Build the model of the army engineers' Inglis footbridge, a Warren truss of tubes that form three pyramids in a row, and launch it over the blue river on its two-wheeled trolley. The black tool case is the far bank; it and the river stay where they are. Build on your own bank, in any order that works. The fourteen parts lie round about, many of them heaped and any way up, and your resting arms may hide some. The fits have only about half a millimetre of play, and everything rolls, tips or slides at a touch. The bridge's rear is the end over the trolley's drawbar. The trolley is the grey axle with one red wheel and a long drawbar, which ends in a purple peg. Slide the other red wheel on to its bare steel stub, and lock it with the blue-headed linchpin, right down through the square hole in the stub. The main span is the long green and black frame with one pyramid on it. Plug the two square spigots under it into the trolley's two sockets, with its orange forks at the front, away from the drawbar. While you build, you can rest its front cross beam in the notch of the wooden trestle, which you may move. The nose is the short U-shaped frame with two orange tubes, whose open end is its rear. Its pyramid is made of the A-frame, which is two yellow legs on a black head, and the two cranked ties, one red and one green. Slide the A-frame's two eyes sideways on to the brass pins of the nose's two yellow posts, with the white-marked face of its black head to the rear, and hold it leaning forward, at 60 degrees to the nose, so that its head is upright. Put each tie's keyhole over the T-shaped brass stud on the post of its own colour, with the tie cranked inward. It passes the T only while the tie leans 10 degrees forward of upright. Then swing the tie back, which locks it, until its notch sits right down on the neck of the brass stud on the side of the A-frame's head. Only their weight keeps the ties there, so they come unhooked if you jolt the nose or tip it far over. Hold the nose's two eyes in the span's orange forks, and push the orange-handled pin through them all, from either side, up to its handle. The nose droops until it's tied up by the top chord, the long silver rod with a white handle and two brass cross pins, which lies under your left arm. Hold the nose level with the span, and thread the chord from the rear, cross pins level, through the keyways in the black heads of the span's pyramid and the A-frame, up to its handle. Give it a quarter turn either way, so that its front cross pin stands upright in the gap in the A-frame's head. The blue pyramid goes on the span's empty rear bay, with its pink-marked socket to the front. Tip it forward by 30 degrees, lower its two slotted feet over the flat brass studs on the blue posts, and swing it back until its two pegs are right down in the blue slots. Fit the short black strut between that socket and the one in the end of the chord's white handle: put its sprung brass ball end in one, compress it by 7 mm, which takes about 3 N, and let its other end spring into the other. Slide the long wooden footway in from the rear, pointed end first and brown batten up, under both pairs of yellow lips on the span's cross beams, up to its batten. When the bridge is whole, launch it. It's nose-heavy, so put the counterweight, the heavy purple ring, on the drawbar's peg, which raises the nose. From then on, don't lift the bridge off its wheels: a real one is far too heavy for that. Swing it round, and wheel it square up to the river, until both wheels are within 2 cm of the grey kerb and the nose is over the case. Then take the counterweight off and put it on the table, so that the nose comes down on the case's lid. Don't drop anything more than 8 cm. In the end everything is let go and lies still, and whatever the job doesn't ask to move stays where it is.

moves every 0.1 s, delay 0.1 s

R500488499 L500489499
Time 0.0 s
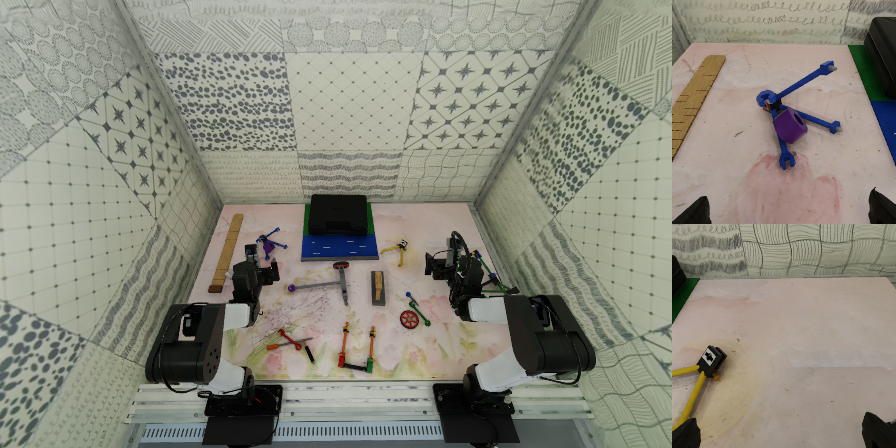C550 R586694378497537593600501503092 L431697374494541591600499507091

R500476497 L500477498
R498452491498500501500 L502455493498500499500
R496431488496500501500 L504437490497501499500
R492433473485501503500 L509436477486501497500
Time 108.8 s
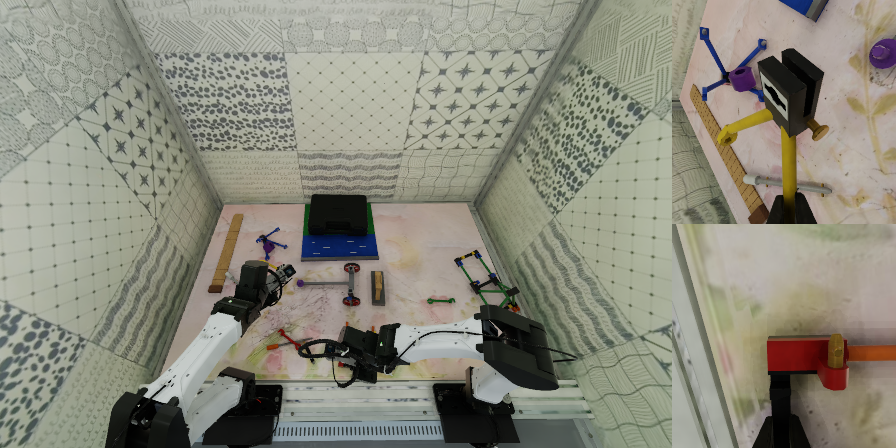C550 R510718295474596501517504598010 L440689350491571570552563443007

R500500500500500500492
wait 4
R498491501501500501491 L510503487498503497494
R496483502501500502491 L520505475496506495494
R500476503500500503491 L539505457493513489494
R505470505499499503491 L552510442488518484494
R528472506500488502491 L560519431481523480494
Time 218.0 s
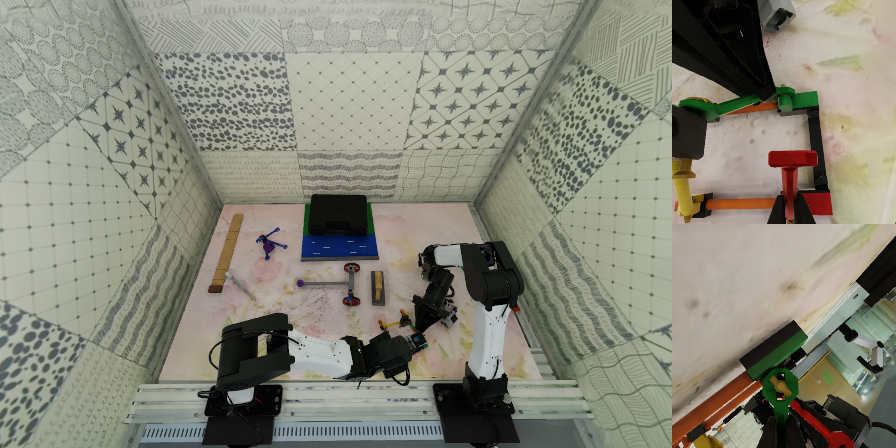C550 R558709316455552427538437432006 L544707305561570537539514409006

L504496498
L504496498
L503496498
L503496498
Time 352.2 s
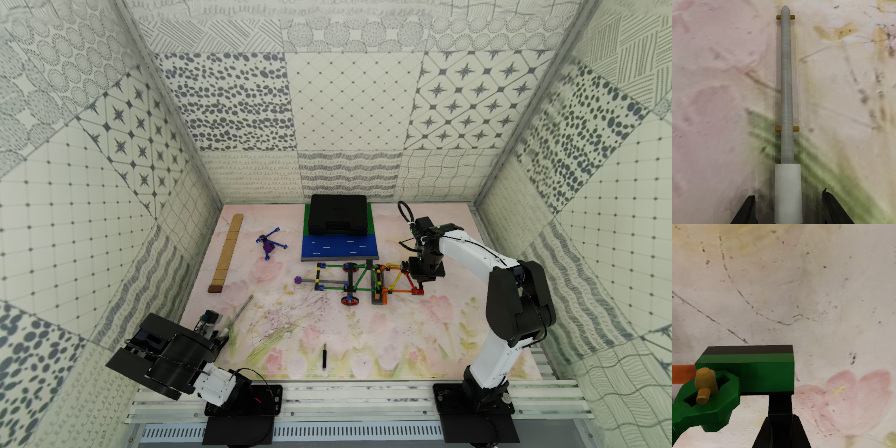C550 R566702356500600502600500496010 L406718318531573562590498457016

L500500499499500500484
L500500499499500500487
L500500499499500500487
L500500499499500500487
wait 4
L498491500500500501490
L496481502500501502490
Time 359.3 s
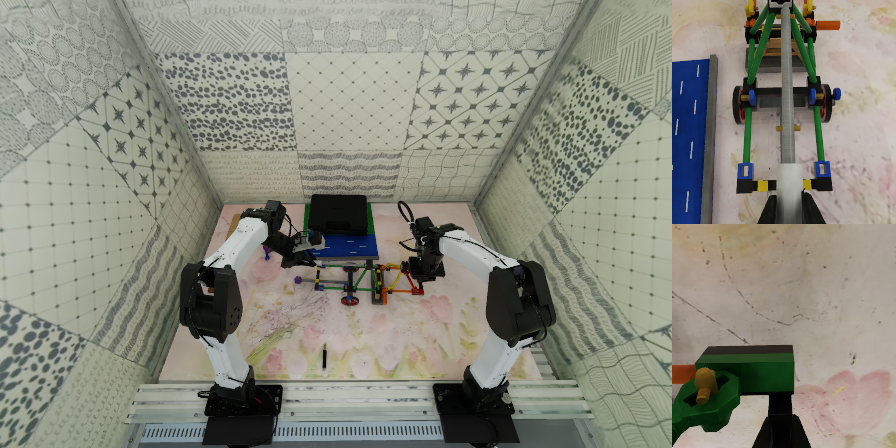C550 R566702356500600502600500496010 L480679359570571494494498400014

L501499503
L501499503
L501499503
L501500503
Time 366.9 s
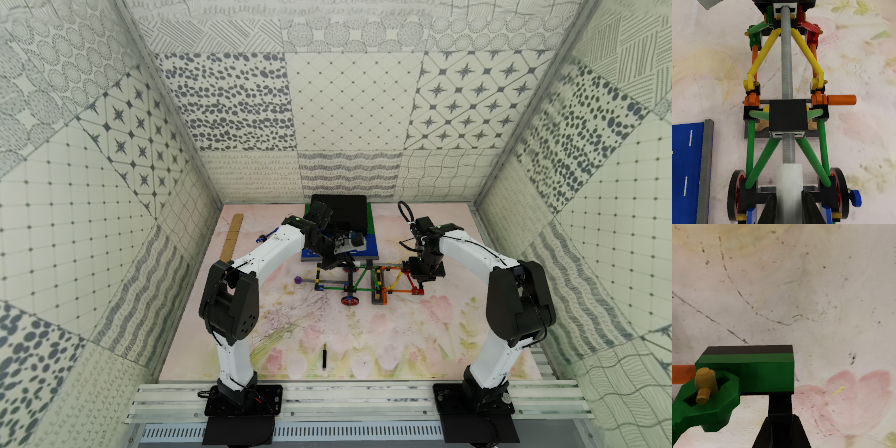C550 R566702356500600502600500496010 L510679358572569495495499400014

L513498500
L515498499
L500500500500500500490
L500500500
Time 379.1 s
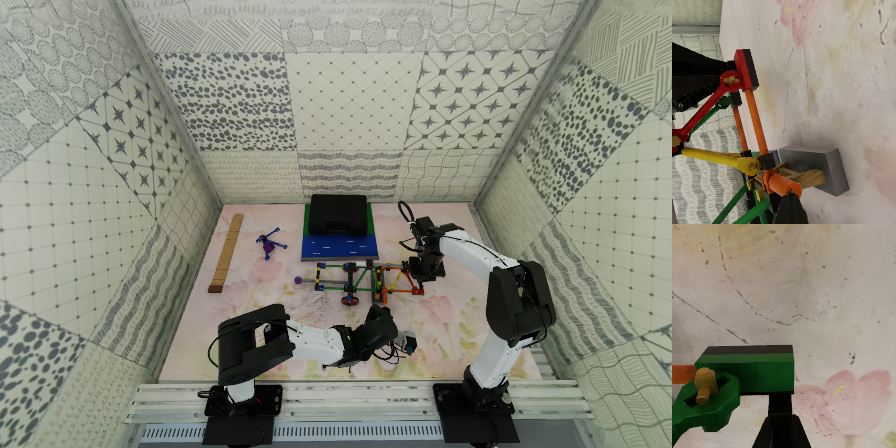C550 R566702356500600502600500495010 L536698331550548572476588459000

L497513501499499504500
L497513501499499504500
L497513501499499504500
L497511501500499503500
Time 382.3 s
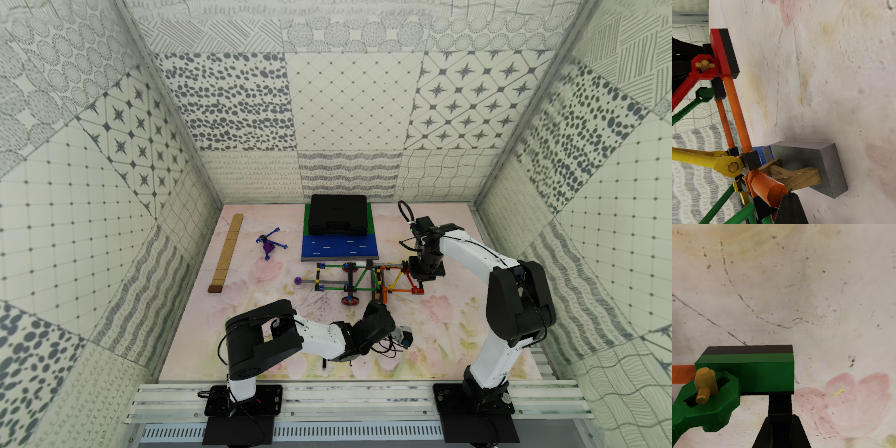C550 R566702357500600503600500496010 L534702335546550573473587458000

L498494490500499500500
L494491479
L481477491501494497514
L466464507502489494506
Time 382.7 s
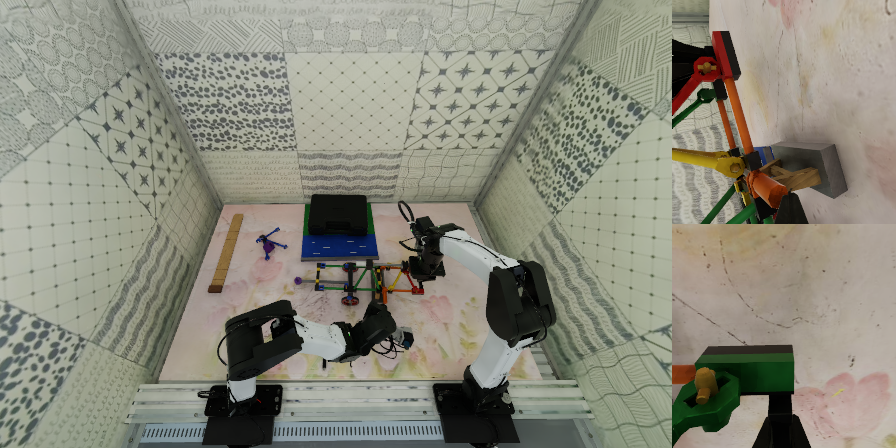C550 R566702356501600503600500496010 L535700333548549573474587459003

L439465523502480491505
L419477531502473492500
L406497528501469492505
L404506522501467490505
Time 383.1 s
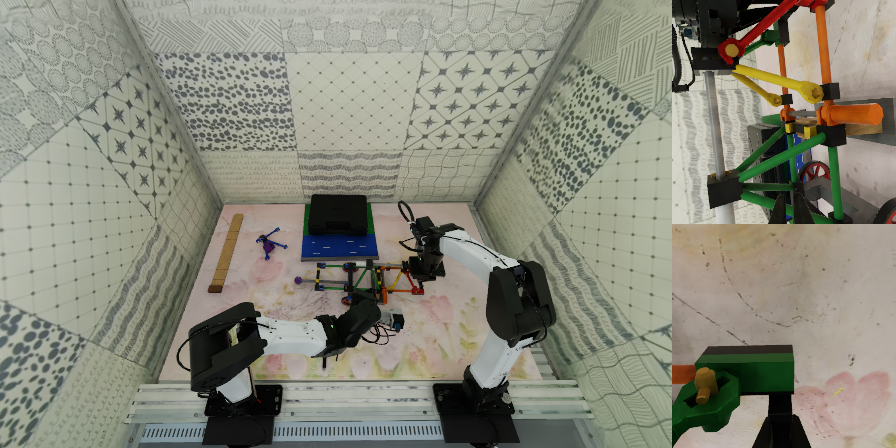C550 R566702356501600503600500496010 L517686343537539584496591459006

L404508520502464486507
L405505521504462483505
L412501532506461480507
L416501540507460479505
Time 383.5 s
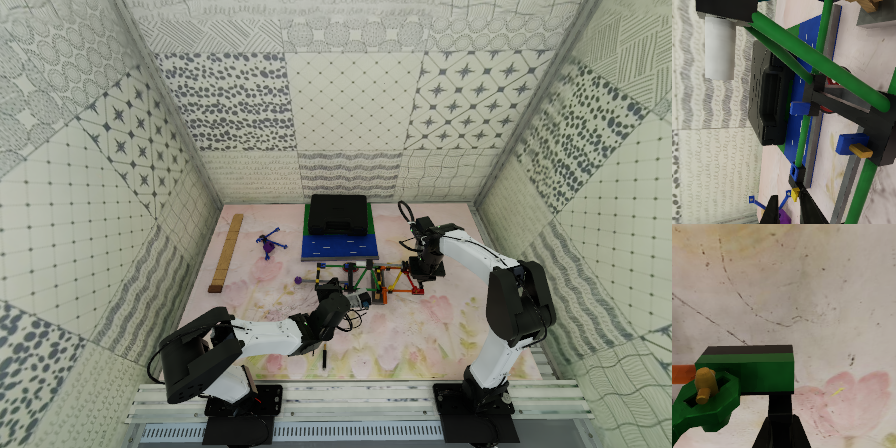C550 R566702356501600502600500496010 L489688353509534594522591465015

L428501551507460479507
L439506557506462480505
L449504563506464480507
L453501565507465480500
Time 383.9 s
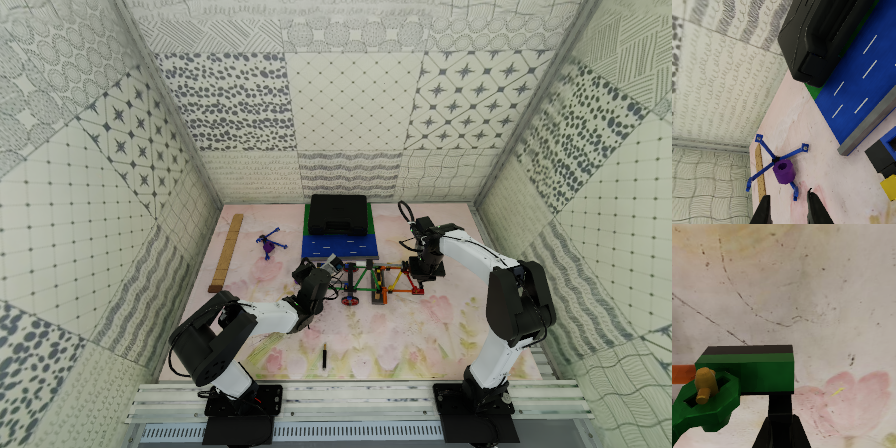C550 R566702356501600502600500496010 L469687375476529593550585487023

L450509560506466481506
L447522554503468483500
L443539541499471487505
L443550532497474489500
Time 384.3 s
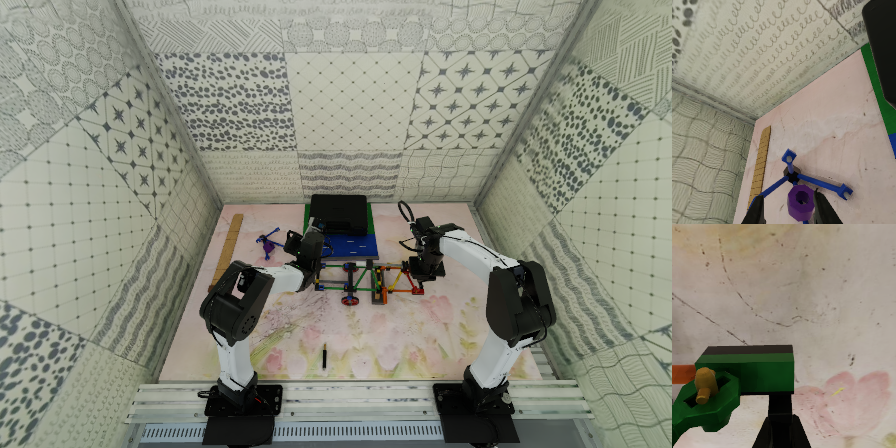C550 R566702356501600502600500496010 L453687399452527583567572516030

L456545516496482493500
L470537506496488495500
L483525498496493498500
L491518497497496499500
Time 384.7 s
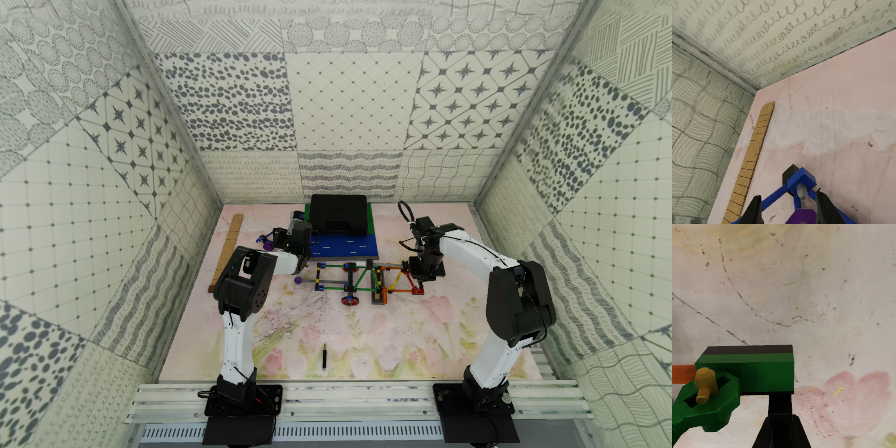C550 R566702356501600502600500496010 L440697407441531575569567527031

L496516494496498500500
L496515492495499501500
L497514492495499501500
L499513492496499501500
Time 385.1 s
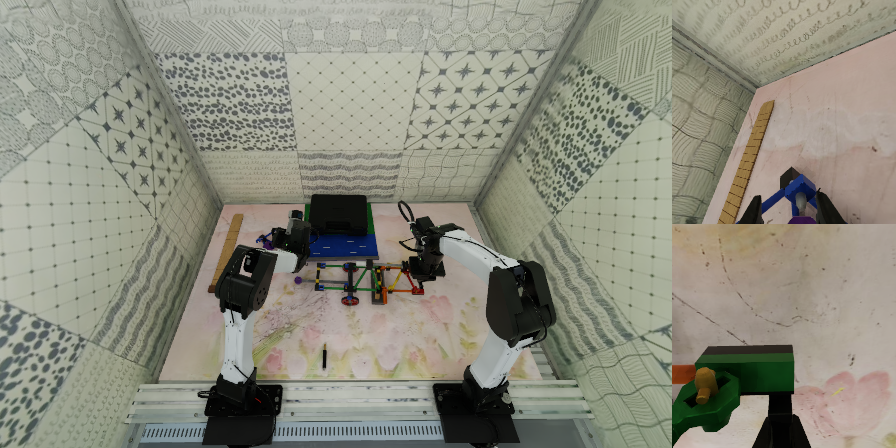C550 R566702356501600502600500496010 L439697407441531574569566528031

L499513492496499501500
L500513492496499501500
L500512492496499501500
L499511492496499501500
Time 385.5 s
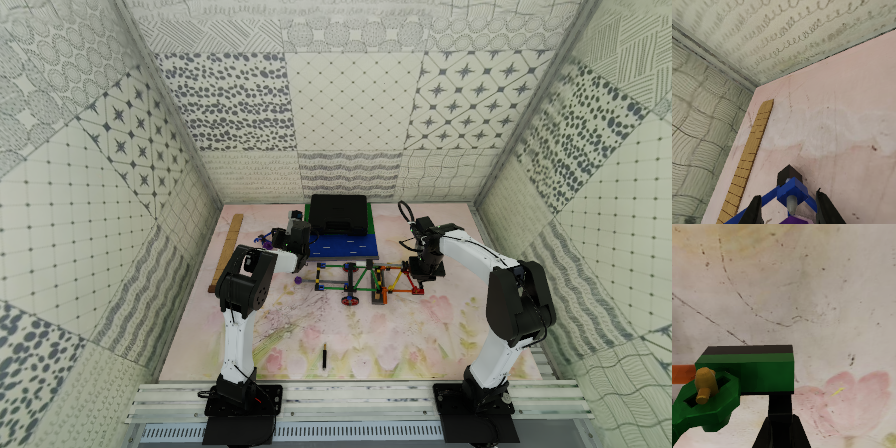C550 R566702356501600502600500496010 L439698407441531574570566528031

L499509492496500501500
L499508493496500502500
L499505495
hold
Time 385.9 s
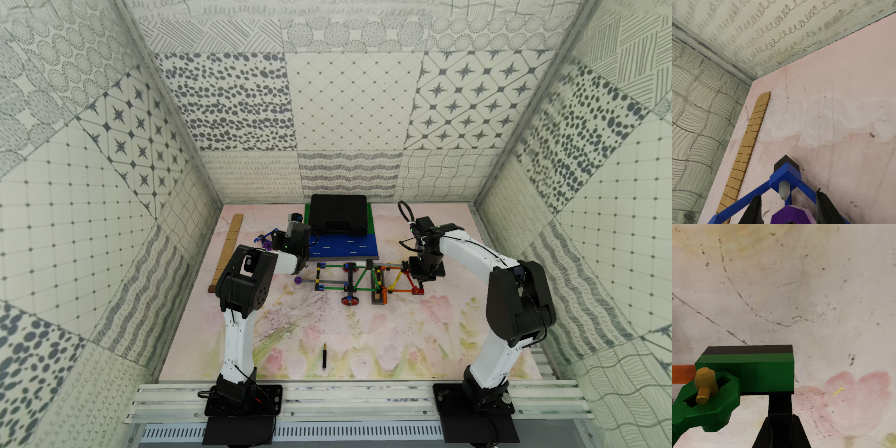C550 R566702356501600502600500496010 L439701406440533573569568526031

hold
hold
L493503503501502500500
L489506505501504500500
L490505507501505500500
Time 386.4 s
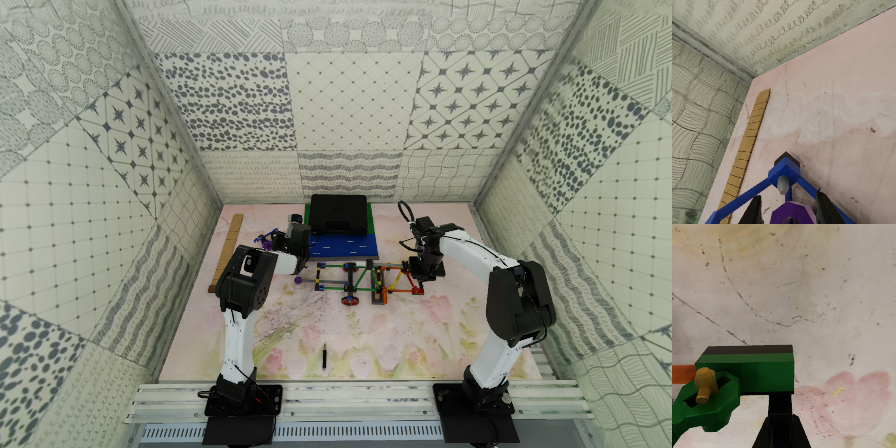C550 R566702356501600502600500496010 L438702405440534573569569525031

L490504511502505500500
L493502513503505499500
L496502513503505499500
L497501510503504499500
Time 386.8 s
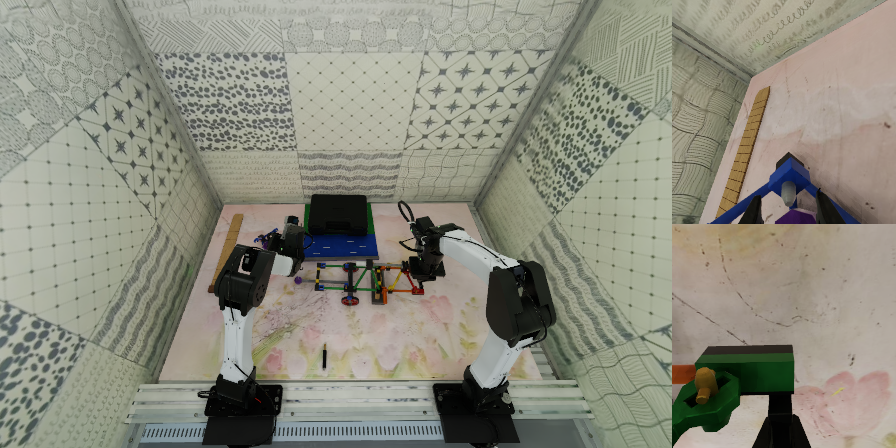C550 R566702356501600502600500496010 L434704406441534574569569523031

L498500510503504499500
L497500511503503499500
L496501511502503499500
L495501511502502499500
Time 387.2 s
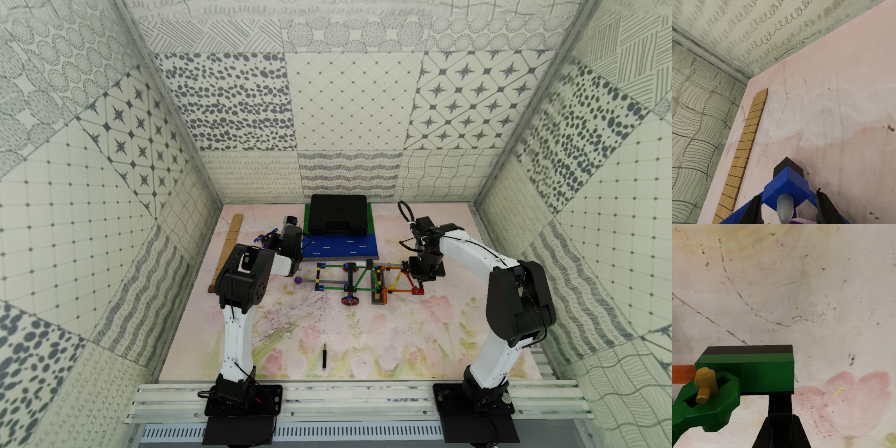C550 R566702356501600502600500496010 L432706407442534574569569522031

L497497511503502499500
L500493511504503498500
L502491512504503498500
L502490511505503498500
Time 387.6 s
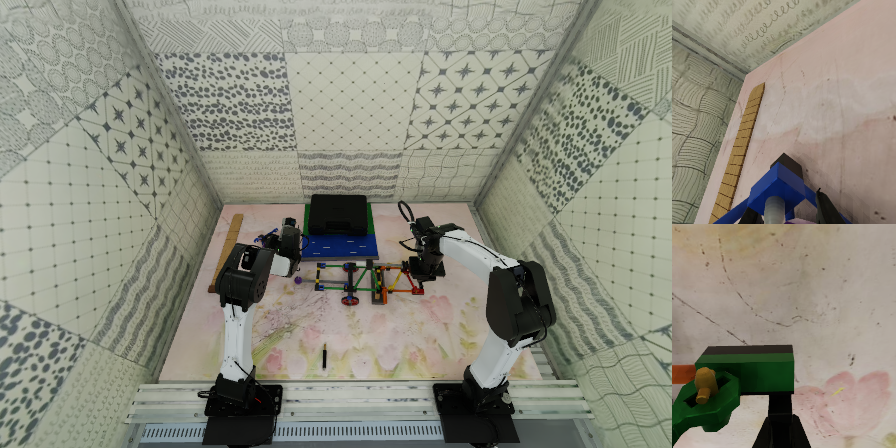C550 R566702356501600502600500496010 L431708407442535574569570521031

L502490511505502499500
L501490511505502499500
L501492509504502499500
L501494506
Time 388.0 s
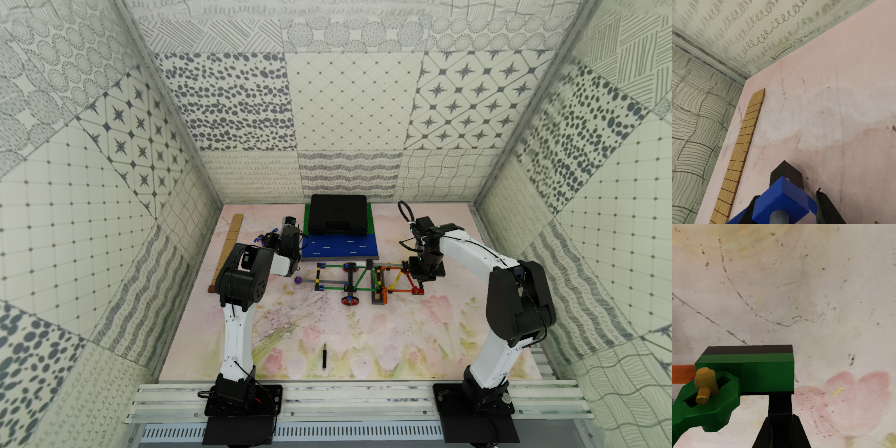C550 R566702356501600502600500496010 L431706409443533576569569522031

L501497503
L501499502
hold
hold
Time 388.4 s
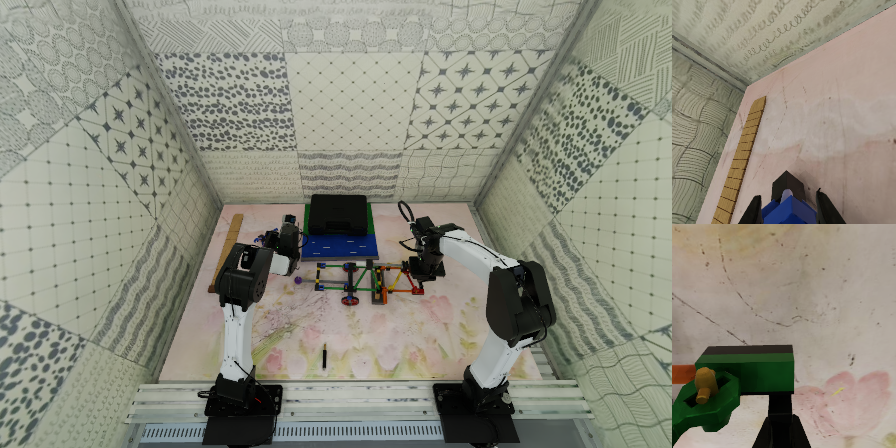C550 R566702356501600502600500496010 L432705410444532577570568522031

hold
L500502499
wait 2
L500500499500499500469
L500500499500499500469
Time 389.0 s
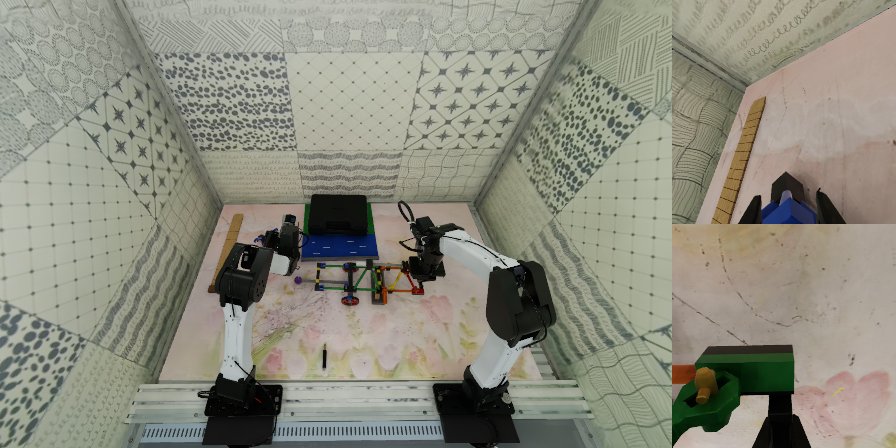C550 R566702356501600502600500496010 L432706410444532577570568522012

L500500499500499500488
L501502499499500500494
L501502499499500500494
L501502499499500500494
L501502499
hold
hold
L500502499
hold
L499501499
L499501499
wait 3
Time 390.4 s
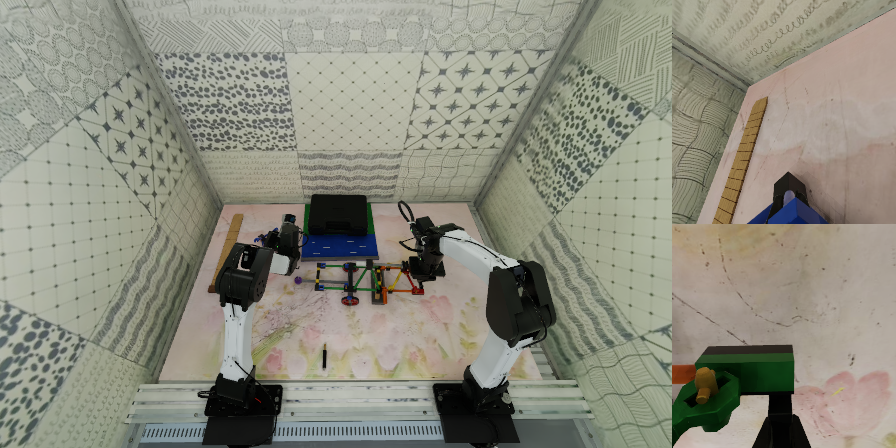C550 R566702356501600502600500496010 L431705410444532576570568523007

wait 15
L495501501
L490501504
L486500507
L482500509
L479499510
L480499512
L483498513
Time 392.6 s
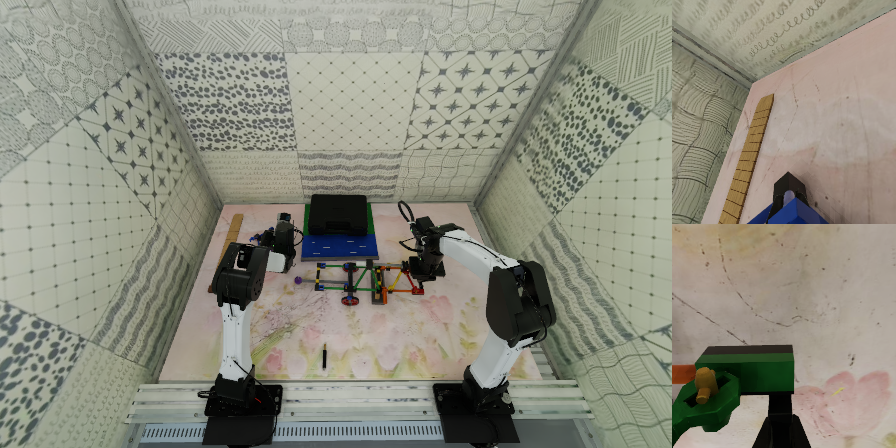C550 R566702356501600502600500496010 L425705412442533575569568523007

L486497513
L489496512
L493496511502502500494
L494496511503502500494
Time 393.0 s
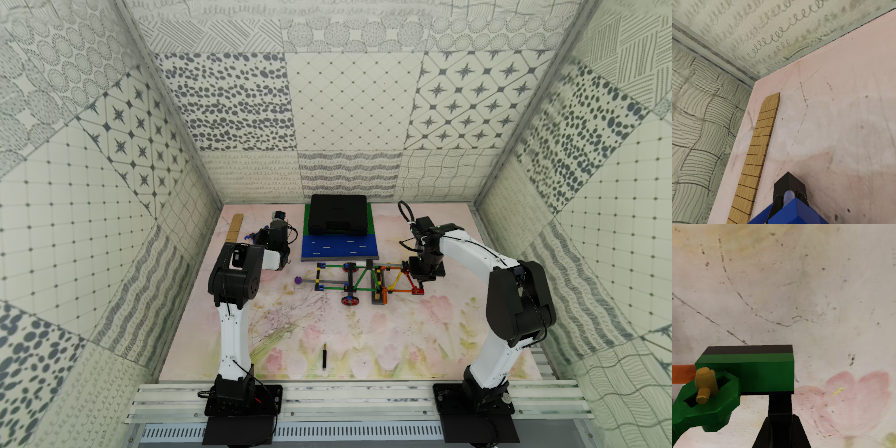C550 R566702356501600502600500496010 L422705413443535574570568522007

L493495511503502501494
L491494512503502501494
L490494512503502501494
L492493512504502501494
